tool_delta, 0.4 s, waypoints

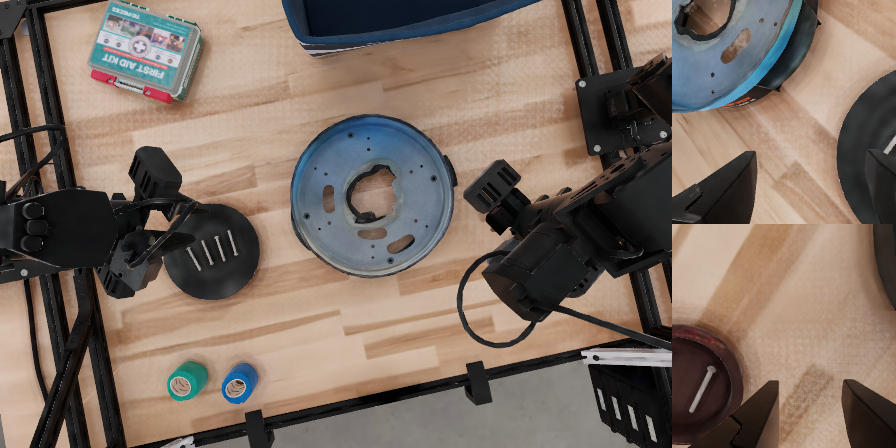R 229 581 13, -9 99 -8, -70 -1 71, 24. L -180 538 24, 62 78 5, -49 44 -75, 41. Camera 701, 0 100 4, 100 0 0

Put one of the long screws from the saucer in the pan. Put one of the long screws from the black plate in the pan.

R460427522499486557491 L501524538447468551474
